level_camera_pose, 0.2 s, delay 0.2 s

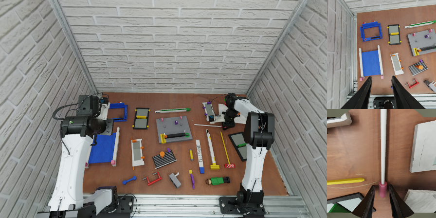R 398 882 559, 1 100 0, 11 0 99, 29. L -249 613 386, -1 85 52, 100 5 -6, 40. Camera 897, 1 78 62, 100 -1 0
R600721390501600500511500599029 L438653346499585552600505494040

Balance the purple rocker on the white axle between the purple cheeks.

R599715387501600495512505599029 L450656351512590543589510455029
